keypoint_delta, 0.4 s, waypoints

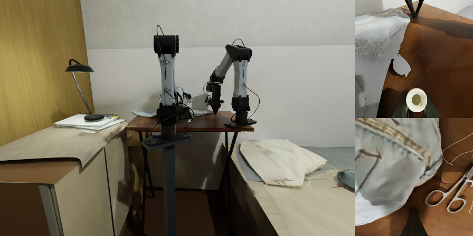R 269 249 1138, 0 100 0, 90 0 44, 0. L 69 233 948, 62 51 59, 69 -1 -72, 19. Camera 262, 0 24 97, 100 0 0

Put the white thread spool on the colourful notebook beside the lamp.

R499479498508501501500501497 L496474497494501505503501495
